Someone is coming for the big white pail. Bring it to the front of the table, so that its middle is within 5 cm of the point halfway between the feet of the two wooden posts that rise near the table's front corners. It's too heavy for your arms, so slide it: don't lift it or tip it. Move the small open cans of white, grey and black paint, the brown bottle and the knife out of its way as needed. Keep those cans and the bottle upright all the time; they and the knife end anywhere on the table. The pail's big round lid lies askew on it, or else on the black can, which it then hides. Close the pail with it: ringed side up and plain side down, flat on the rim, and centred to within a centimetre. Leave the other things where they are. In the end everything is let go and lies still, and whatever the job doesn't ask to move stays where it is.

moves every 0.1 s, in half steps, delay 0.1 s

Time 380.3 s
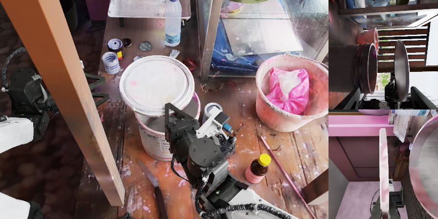C557 R502646347464502593501600499007 L462654366596502529503400498072

L505450431487504494500
L520472453486504497500
L536494477484502498500
L546500490487500499500
L546494503496496500500
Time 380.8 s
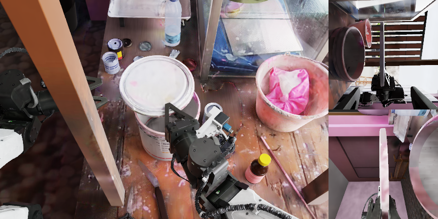C557 R502646347464502593501600499007 L465645356597501525501400501072

L545490514500494500500
L543492521502492499500
L543494521502490499500
L537494517504490499500
L530486516507492497500
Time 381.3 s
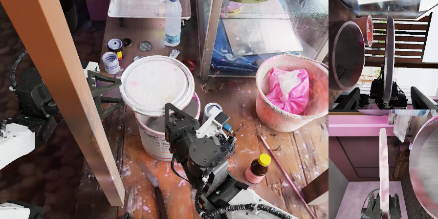C557 R502646347464502593501600499007 L476647357597503523502400506072

L514480514509492496500
L504474509511492496500
L498468505513494495500
L498468501513496495500
L497468499513498495500
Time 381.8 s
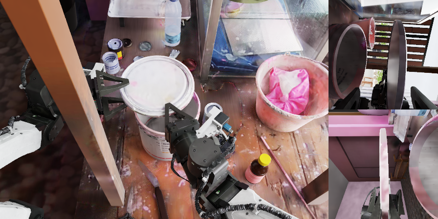C557 R502646347464502593501600499007 L479650359597505526503400508072

L497468499513498495500
L499470498513498495500
L499474496511498496500
L499480496507498497500
L498486494
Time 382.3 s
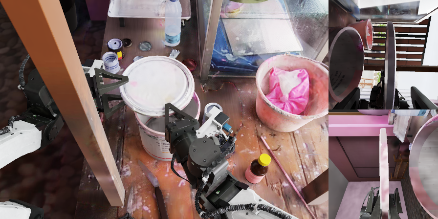C557 R502646347464502593501600498007 L479647360596502527501400504072

L499492496
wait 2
L500504500
L500504500
L502504499
L502504499
L500504500
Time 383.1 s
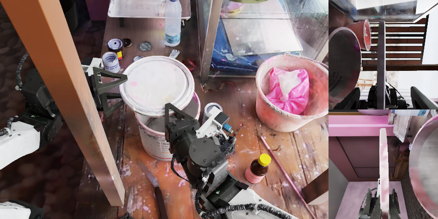C557 R502646347464502593501600498007 L479645359596501527500400502072

hold
L498504501
L500504500
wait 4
L498504501498500501460
L498504501498500501460
L500504500498500501460
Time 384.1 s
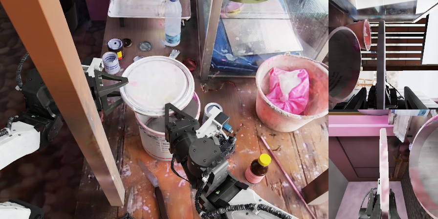C557 R502646347464502593501600498007 L479645359596501527500400502043

L500504500498500501468
L500504500498500501478
R498510501 L498500501500500500494
R498508501 L498500501500500500494
R498508501 L498500501500500500494
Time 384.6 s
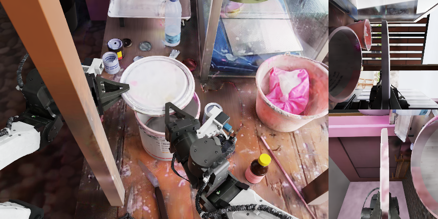C557 R503645347464501593500600499007 L479645359596501527501400502007

R498508501
R498508501
R498508501
R498508501
R499508503
R498508501
R498508501
R498508501
R498508501
R499508503
R499508503
R498508501
R498506501
R498506501
R498506501
R498506501
R499506503
R499506503
R498506501
R498506501
R500506500
R500506500
R500506500
R500506500
R500506500
R500506500499500496540
R500506500499500496540
R500500500499500503540
R506478500503500512540
R506470500504500516540
R506472498504500516522
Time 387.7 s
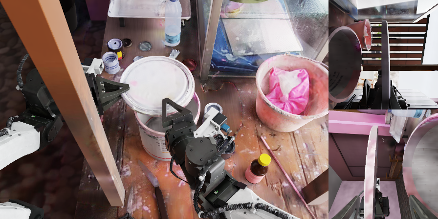C557 R502649347464506593509600497080 L479646359596501527501400502007

R506472498504500516506
R506472498505502513500
R506472498506500510500
R504474499506500509500
R504478499505500507500
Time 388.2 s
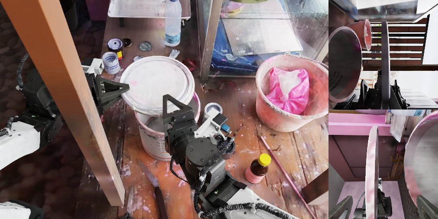C557 R502648347464505593504600497094 L479646359596501527501400502007

R507486484 L488500509
R512494471 L477500518499498498494
R523506461497500497500 L447500539499496498494
R527522455491500493500 L425500554501496497494
R523538467465500482500 L410498566503496497494
